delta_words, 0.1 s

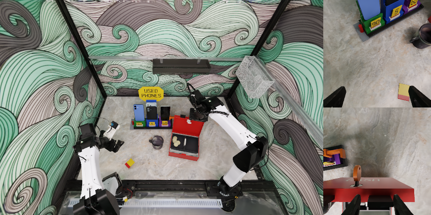R 218 666 467, 7 92 39, 98 0 -18, 47. L -260 717 348, 32 77 55, 86 0 -50, 93. Camera 894, 1 77 64, 100 -1 0

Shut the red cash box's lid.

R right 3 down 5 tipaway 0 open 1 L right 0 open 1
